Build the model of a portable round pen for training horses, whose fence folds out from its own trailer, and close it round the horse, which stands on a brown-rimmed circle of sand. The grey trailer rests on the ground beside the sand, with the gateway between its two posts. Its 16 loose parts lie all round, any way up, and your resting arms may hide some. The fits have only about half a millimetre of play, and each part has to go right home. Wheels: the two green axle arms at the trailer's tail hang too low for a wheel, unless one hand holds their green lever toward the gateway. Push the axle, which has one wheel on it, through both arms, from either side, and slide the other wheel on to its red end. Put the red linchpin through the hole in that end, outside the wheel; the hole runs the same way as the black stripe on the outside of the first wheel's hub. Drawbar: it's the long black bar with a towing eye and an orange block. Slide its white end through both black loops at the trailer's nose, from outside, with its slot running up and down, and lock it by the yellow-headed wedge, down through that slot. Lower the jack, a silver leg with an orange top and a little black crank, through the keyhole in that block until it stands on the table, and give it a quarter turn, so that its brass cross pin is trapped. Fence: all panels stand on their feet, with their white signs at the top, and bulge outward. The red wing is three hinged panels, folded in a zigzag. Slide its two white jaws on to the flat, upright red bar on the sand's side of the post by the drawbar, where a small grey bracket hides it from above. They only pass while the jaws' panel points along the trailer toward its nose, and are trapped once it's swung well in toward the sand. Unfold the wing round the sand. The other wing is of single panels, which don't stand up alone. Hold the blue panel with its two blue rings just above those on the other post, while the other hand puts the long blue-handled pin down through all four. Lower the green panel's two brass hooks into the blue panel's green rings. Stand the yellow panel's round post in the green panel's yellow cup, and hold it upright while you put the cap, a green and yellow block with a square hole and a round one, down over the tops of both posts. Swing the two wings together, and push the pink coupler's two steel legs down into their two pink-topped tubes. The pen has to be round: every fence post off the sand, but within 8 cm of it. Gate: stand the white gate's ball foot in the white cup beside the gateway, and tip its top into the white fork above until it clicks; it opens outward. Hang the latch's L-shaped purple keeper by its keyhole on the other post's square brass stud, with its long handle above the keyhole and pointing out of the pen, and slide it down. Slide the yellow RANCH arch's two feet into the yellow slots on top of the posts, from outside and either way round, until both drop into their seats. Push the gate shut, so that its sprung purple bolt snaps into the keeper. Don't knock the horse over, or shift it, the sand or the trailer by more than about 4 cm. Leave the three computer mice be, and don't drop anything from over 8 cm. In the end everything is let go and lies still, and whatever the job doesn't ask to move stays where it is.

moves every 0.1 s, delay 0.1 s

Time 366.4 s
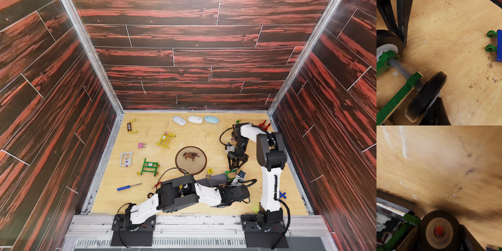C551 R568720346482581445591535522053 L573723325557561555577485438000

L499488510
L499488508
L499489507
L499489506
L499489506
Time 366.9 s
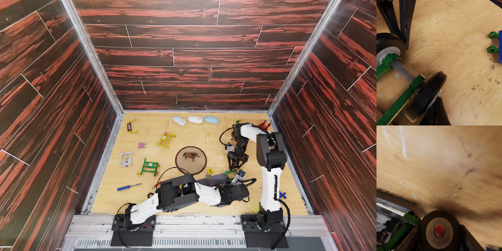C551 R568720346482581445591535522053 L573723326557561555577485437000

L499489506
L500489504
L501489504
L501489503
L501491503
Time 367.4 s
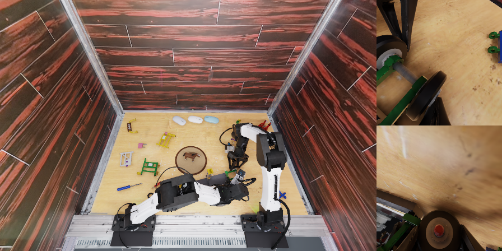C551 R568720346482581445591535522053 L573723327557561555576485437000

L500494503
L499498503
L499500503
L499500503
L499500503
L499500502
L499500503
L499500502
L499500502
L499500502
L499500502
L499500502
L499500502
L499500502
R500500500500500500518 L499500502
